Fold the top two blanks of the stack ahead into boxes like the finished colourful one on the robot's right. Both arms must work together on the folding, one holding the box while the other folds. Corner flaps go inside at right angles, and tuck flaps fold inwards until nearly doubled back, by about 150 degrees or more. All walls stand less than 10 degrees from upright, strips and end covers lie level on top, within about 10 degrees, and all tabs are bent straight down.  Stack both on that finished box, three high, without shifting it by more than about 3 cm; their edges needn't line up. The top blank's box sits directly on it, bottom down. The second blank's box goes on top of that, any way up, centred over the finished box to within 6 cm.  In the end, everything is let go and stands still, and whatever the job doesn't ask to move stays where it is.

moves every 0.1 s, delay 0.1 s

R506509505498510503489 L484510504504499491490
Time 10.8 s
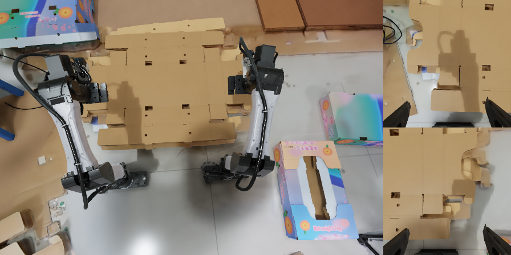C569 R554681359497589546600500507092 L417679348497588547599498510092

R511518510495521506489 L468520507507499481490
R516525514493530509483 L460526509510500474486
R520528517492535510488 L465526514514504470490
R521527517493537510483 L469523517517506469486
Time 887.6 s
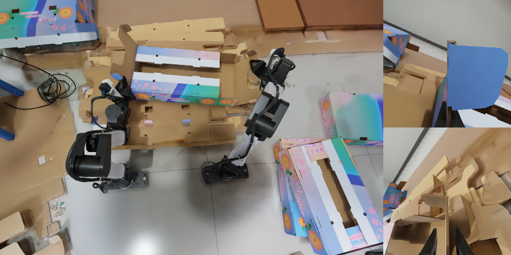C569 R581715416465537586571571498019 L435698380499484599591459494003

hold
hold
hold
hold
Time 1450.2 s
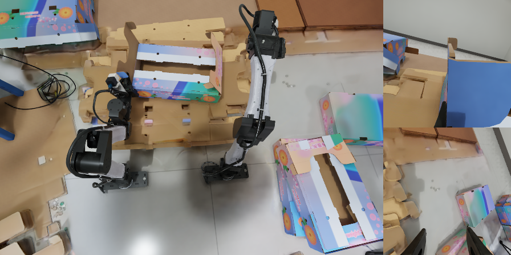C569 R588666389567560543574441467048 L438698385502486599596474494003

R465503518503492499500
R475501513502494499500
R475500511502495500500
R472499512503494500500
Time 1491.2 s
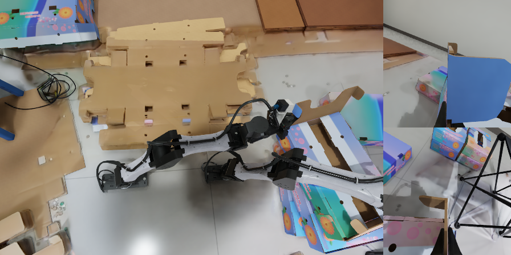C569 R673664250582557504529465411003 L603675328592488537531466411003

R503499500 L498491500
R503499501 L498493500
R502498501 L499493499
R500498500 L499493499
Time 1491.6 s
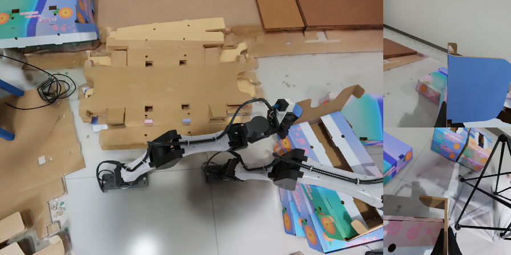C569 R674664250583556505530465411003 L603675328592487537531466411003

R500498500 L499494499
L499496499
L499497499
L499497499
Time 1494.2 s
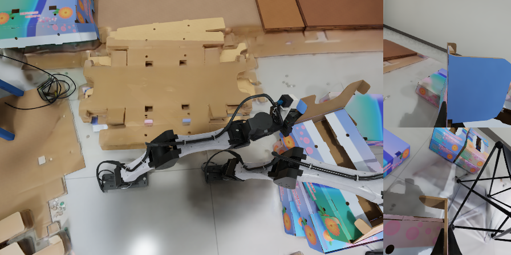C569 R675662251583555502530456415003 L603667328592488537532466411003

R496484501495501497498 L500491500
R496487501496501497498 L500493500
R497488501497501498498 L500493500
R497489501497501498498 L500493500
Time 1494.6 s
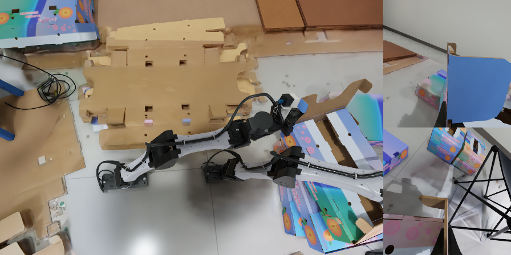C569 R674659251584554500529454416003 L603666328592488537531466411003

R497490501498501498498 L500494500
R498495500 L500497500
R499497500
R499498500
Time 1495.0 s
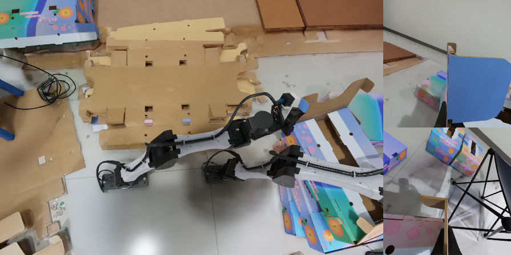C569 R674657252585552499528452417003 L603664328592487537531467411003

R499498500
hold
hold
hold
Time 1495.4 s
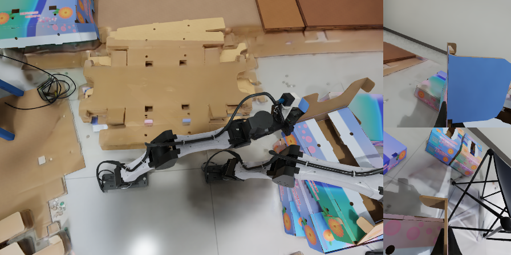C569 R674657252585552498528451417003 L603664328592486537531467411003

hold
R497500503 L496500503
R493499507500499500498 L492500506500499500497
R486500514 L483500511501498501497
R482504520501497502498 L475503516500497502497
R479507527502496503498 L466505522500496502497
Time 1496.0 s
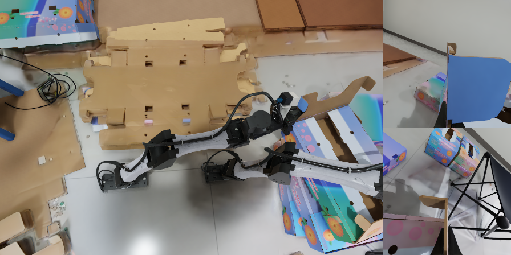C569 R670654254586550498527449418003 L600662328592485537530467411003

R477508530502495503498 L462507526500495502497
R484511522502496503498 L471509520500496503497
R485512523502495503498 L470509519500495503497
R484514526502494504498 L466512519499494503497
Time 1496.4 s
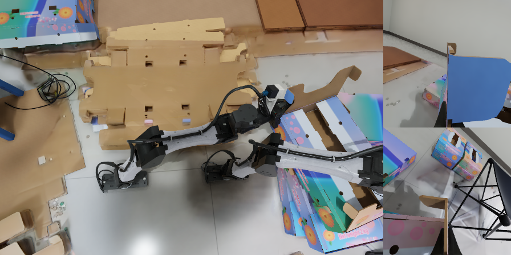C569 R662651263587549501530449420003 L589659334590484540534467412003

R489516522502495504498 L472514518499495504497
R487513525502494504498 L469511518499494503497
R484513529502493504498 L465512519499493503497
R489514524502494504498 L471515516499494504497
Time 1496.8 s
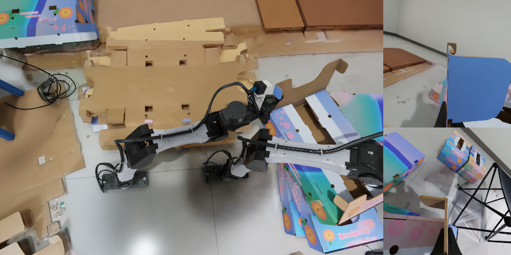C569 R656651271587549505534448421003 L580659338588484545538468413003

R487515526502494504498 L468513517499493504497
R484515529502493505498 L465516517499493504497
R489516524502494505498 L471518515499494504497
R487514526502494504498 L469516516499494503497
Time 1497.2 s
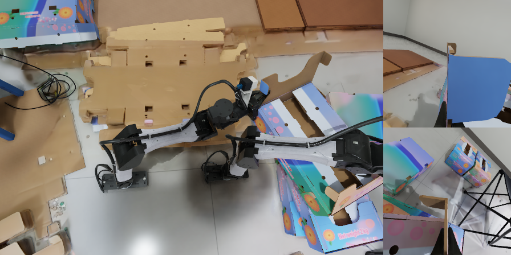C569 R650650280587549511539448424003 L569658342585484550544468416003

R485516530502493505498 L466517517499493504497
R489518525502494505498 L472518515499494504497
R488516526502494505498 L470515515499493504497
R485517529502493506498 L467518516499493504497
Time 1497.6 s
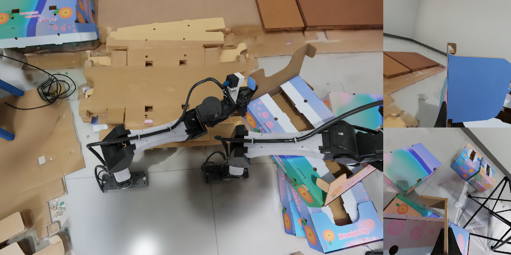C569 R643650289586548516543447427003 L559657345582483555549468419003

R490517525502494506498 L473519514499494504497
R487516526502494505498 L471518515499494504497
R485518530502493506498 L468520515498493505497
R489519525502494506498 L474521514498494505497
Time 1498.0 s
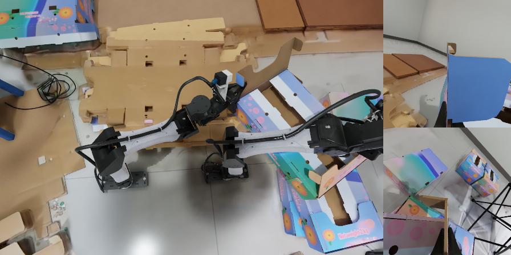C569 R637649297585548521547447429003 L550656348578483560554468422003

R488517526502494506498 L472520514498494504497
R485518530501494506498 L470523515498493505497
R490519525501495507498 L476524514498494505497
R488517526501495506498 L474522514498494505497
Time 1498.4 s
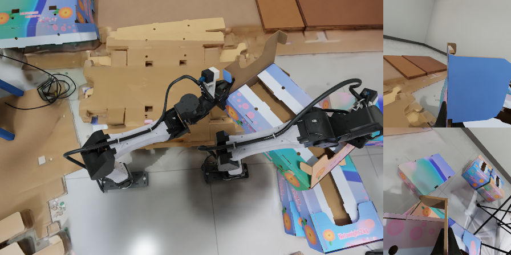C569 R630649306584548527552447432003 L540655352574482565559469425003

R485518530500494506498 L471524515498494505497
R489519525500495507498 L475524513497495505497
R487517526500495506498 L474523513497494505497
R485518529499494506498 L472525514497494505497
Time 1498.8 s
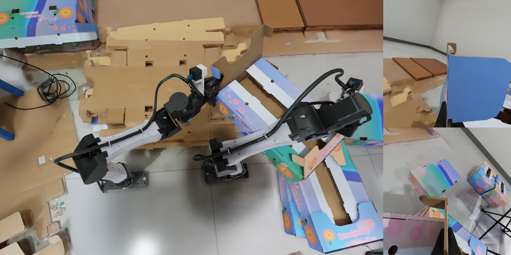C569 R624649315582547532555448435003 L531654355570481569563469429003

R489520525499495507498 L477526513497495506497
R488519526499495507498 L476526513497494506497
R485520530498495507498 L474528515497494506497
R489521526498496507498 L479528513496495506497
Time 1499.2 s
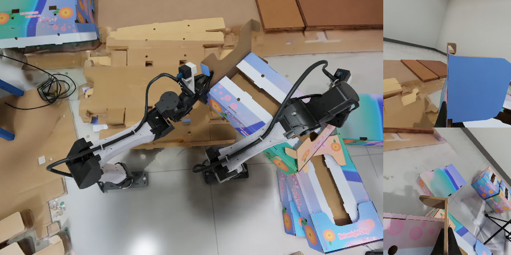C569 R617648323580547538559448439003 L522654357565481574567469433003

R487521527498496506498 L477527513496495506497
R484520530497495506498 L474528514496494506497
R488520525497496506498 L479529513496495506497
R487519526497496505498 L479528513496495506497
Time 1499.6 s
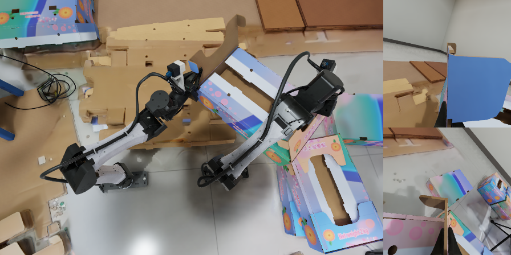C569 R611649332577547543564449442003 L513654360560481578571469437003

R483519530496496505498 L476529515496495506497
R487519526496497505498 L480529513496495506497
R486519527496496505498 L479530513496495506497
R484520532495495505498 L477532515495494506497
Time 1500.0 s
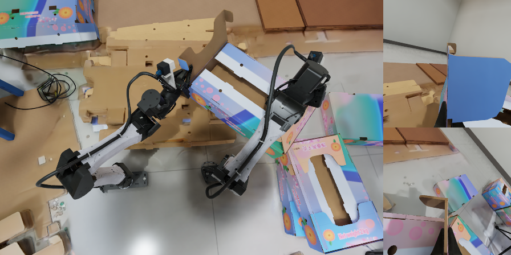C569 R604649339575546547566449445003 L505654362556480580574469440003

R487520529495496505498 L480531514495495506497
R485519532495496505498 L479530514495495506497
R482518534495495504498 L476530515495494506497
R486516530495496504498 L480528513495495505497
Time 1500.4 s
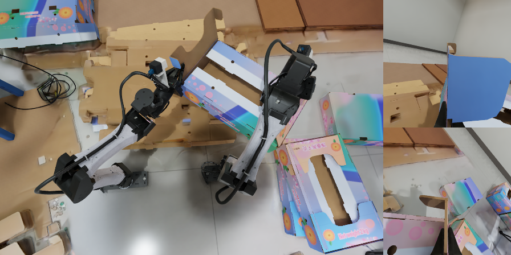C569 R598650347572547551569449449003 L497655365552481583578470445003

R484515531495496503498 L479528513495495505497
R480514534495495503498 L476528514495495504497
R484515529495496503498 L481528512495495504497
R483516531495496503498 L480528512495495504497
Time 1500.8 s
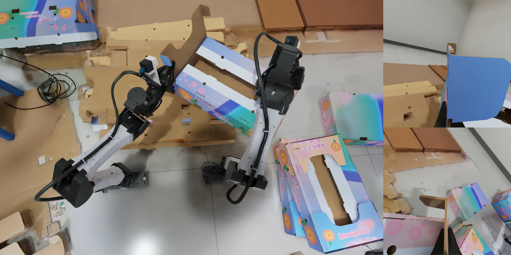C569 R591651356568548555573450453003 L489655368547481586581471449003

R479516534495495502498 L477528513495495504497
R483516531495496502498 L480527512495495504497
R482517532495495502498 L479529513495495504497
R478518536495494502498 L477529514495494503497
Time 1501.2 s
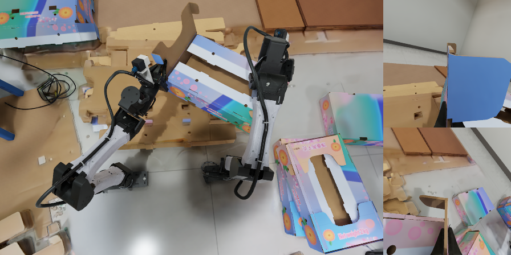C569 R585652363565548559575450457003 L482656370543481588584471454003

R481517532495495502498 L480528512495495503497
R480518534495495501498 L479529513495495503497
R476519536496494501498 L476530513495494503497
R480518532496495501498 L480529511495495503497
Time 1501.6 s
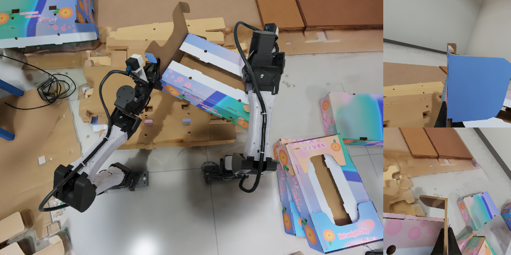C569 R578653371562549562577450461003 L476658373538481591586472458003

R479521533495495501498 L480532512495495503497
R476522535495494501498 L478534513495495502497
R480521532495495501498 L481532511495495502497
R479525533494495500498 L481535511494495502497
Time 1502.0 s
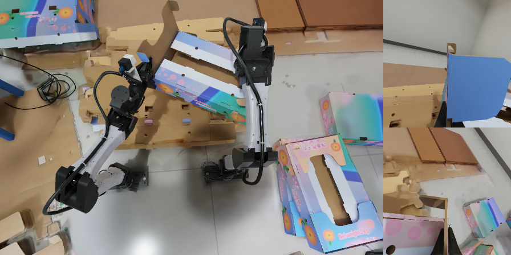C569 R571655379558548565580450466003 L469660375533481593589472463003

R476526536495494500498 L479536512494494502497
R479525531495495500498 L482533511494495502497
R479528532494495500498 L482537511494495502497
R476529534495494500498 L480539512494494502497
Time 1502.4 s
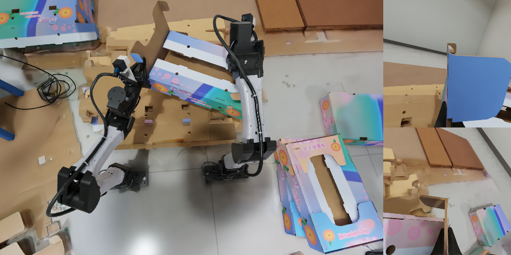C569 R564658387555548569581450470003 L462663377527481594591473468003

R480529531494495500498 L483538511494495502497
R479533532493495500498 L483541512492495502497
R477534535494494500498 L481543512493494502497
R480531531494495500498 L483539511493495502497
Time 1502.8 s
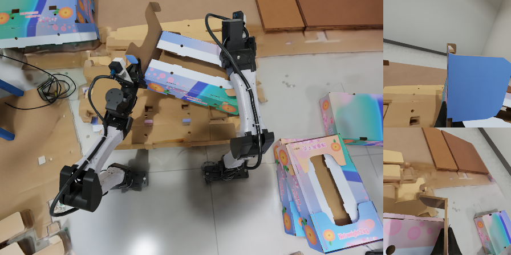C569 R558661394551548572583450475003 L457666378522480595592473473003

R479534532493494500498 L484543510492495502497
R476535534494493499498 L482544510492494502497
R479531530495494499498 L484540509493494502497
R478534531494494499498 L484544510492494502497
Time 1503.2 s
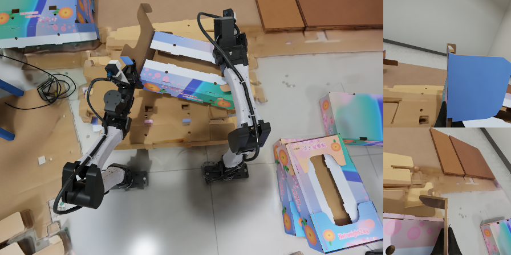C569 R551665402546548575584450480003 L451670380516479597594473479003

R475536533494494499498 L482547510492494502497
R478535530493494500498 L484544509492495502497
R478536530493494500498 L484544509492495501497
R478532528495494500498 L485541508493495501497
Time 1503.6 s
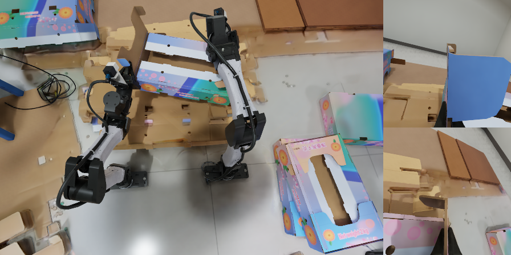C569 R545670409543548577585449485003 L446675382511480597595473484003

R477532528495494500498 L484541508493495501497
R483531522494496499498 L489539506492497501497
R485530520494496499498 L490538506492497501497
R485527519495496500498 L490535505492497501497
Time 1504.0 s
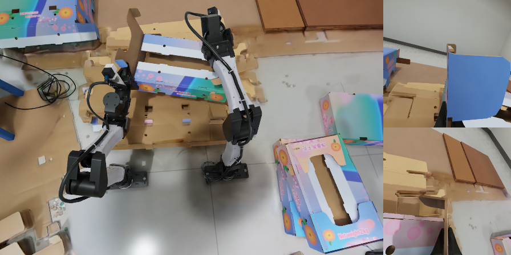C569 R541673414540548578585449488003 L443679383507480598596473488003

R485527519495496500498 L490534505493497501497
R485528518495496500498 L490535505492497501497
R487528516495496500498 L492536504492498501497
R488527516495497500498 L492535504492498501497
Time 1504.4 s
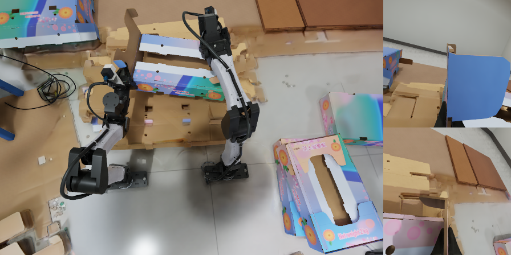C569 R538674417538548579586450489003 L441680384505479598596474490003

R488527515494497499498 L492535504492498501497
R487528516494497499498 L492536504492498501497
R488527515495497499498 L493535503492498501497
R491526512495497500498 L495533503492498501497
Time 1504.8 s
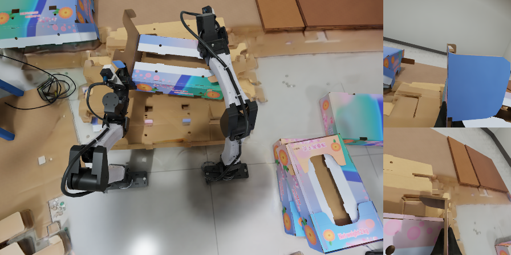C569 R536676419537548579586449491003 L439681385504479598596474491003

R493525510495498500498 L496531502492499500497
R493525510494498500498 L496531502492499500497
R494524510495498500498 L496531502492499500497
R493524510495498500498 L496531502492499500497
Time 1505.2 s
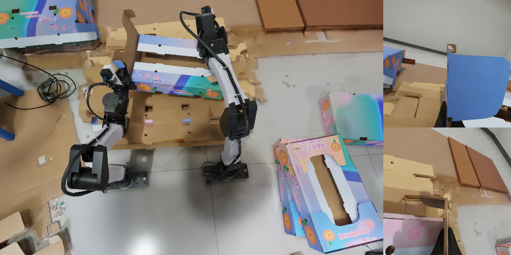C569 R535676420537548580586449491003 L439682385503480598596474492003

R495521507495498499498 L497527502493499500497
R497512504 L498518501495500500497
R500503500 L500511501497500500497
L501507500
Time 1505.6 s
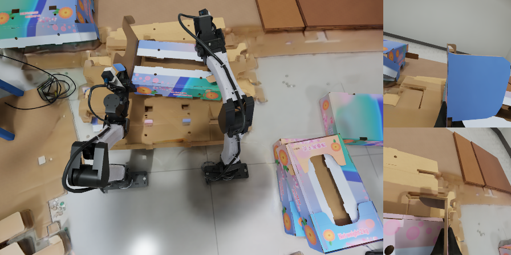C569 R534682422535552578586449495003 L438688385501484599596474495003

L501505501
L501504501
L501503501
L501503500
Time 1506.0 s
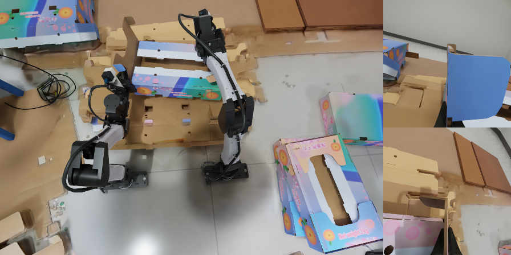C569 R534682422535552578586448496003 L438689385501485599596474495003

L501502500
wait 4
R500498499
R500498499
R500498500
R500497500
R500497500
R500500500 L500502500
R500503500 L500504500
R500505500 L500507500
R500503499 L500506500
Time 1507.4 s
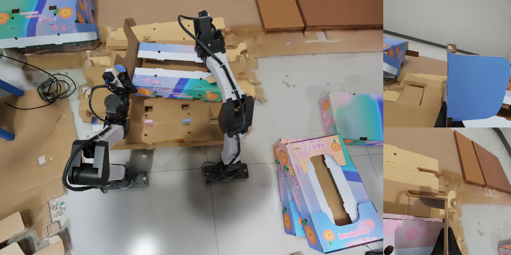C569 R534684422536553577585448496003 L438690385501487599596474495003

R500501499 L500505500
R500500499 L500503499
R500499498 L500502499
R501498498 L500502499
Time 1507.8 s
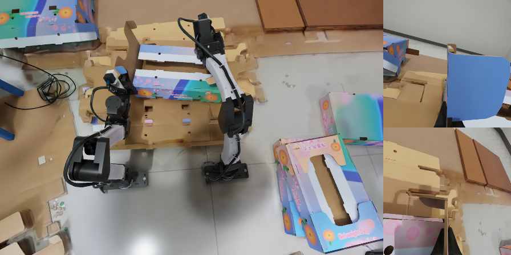C569 R534687422536553577585448496003 L438693385501487599596474495003

R500498498
R500498499 L500502500
hold
R500498499
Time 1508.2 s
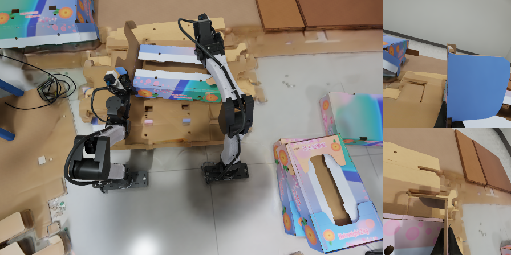C569 R534687422536552578585448496003 L438694385501486599596474495003

R500499499
R500499499
R500498499
R500499499
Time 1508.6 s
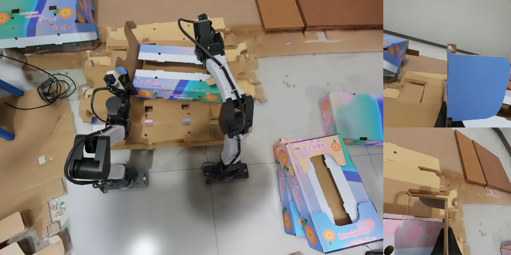C569 R534687422535552578585448496003 L438694385501486599596474495003

hold
hold
R501501499 L501501500
R501503499500501501498 L501502500
R501504499 L501503500
